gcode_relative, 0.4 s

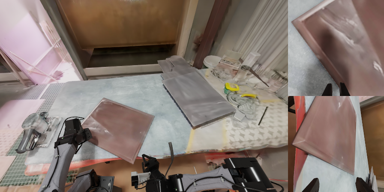R 100 37 112, 73 55 -41, 52 -7 85, 52. L 242 408 109, 47 20 -86, 50 -86 7, 12. Camera -54 19 825, 66 2 -75, 1 -100 -2

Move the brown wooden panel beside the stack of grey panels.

T1 G91 G1 X-14.4 Y16.2 Z-37.0 A-5.1 B-8.1 C3.1 S51.0
T2 G91 G1 X-23.7 Y-6.3 Z-10.2 A0.9 B2.2 C4.5 S3.0
